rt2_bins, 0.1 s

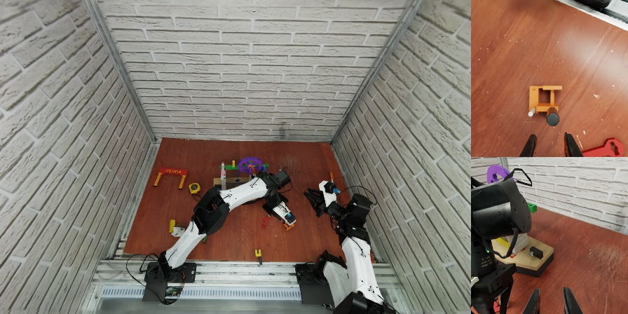R 266 -257 209, 75 62 -22, 64 -77 0, 22. L 214 -161 82, -32 -46 -83, -56 80 -22, 25. Camera -107 56 915, 62 -1 -79, 1 -100 2

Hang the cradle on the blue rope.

0 128 128 128 128 128 128 195 127 126 125 128 128 128 185
